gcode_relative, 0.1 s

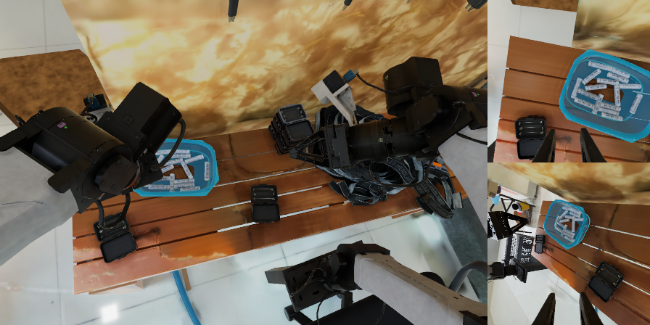R 225 -249 206, 32 69 -65, 21 -72 -66, 26. L 295 36 136, 35 4 -94, 11 -99 0, 26. Camera 89 -30 615, 32 -26 -91, -32 -93 16

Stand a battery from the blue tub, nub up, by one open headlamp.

T1 G91 G1 X-2.3 Y5.1 Z-5.1 A1.9 B0.2 C0.6 S25.0
T2 G91 G1 X2.3 Y-14.1 Z-5.4 A-0.2 B-0.1 C0.4 S25.0
